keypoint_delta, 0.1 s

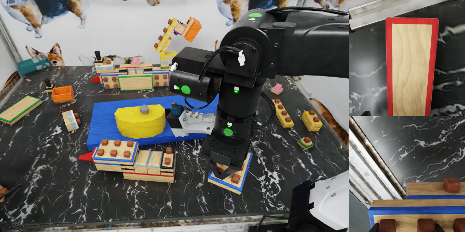R 96 353 256, 1 100 -3, 46 2 89, 45. L -504 485 298, -39 92 7, 23 2 97, 57. Camera 505, 0 67 74, 100 0 0

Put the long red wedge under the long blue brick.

R500500500521501540479499460 L501501501508502509501503501
